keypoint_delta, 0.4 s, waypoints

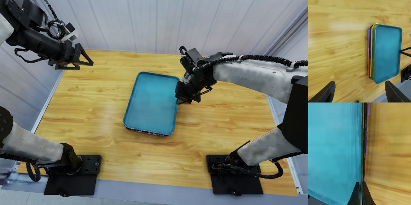R 108 550 283, -34 94 -6, 93 33 -19, 4. L -261 401 359, 50 84 18, 86 -48 -17, 76. Camera 615, 0 89 45, 100 0 0

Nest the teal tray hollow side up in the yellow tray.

R499508504501501502493499504 L500500500504498499496502501
